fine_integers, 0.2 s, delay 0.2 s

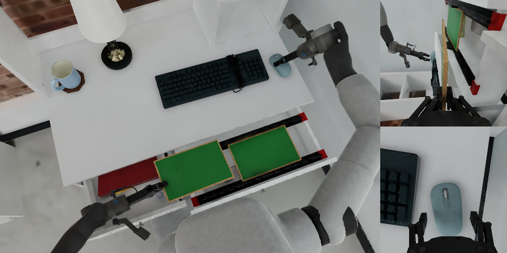R 544 -515 51, 34 4 -94, 13 -99 0, 72. L 243 85 40, 12 -98 -13, -5 13 -99, 6. Camera 105 44 1028, 30 -11 -95, -34 -94 0
54371,-51456,5082,-30692,-1931,-5364,7188,24272,8473,4035,-1752,23178,-20282,603

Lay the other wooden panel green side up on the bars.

54372,-51460,5084,-30689,-1936,-5376,7234,23373,6247,2431,-1194,23582,-19717,0
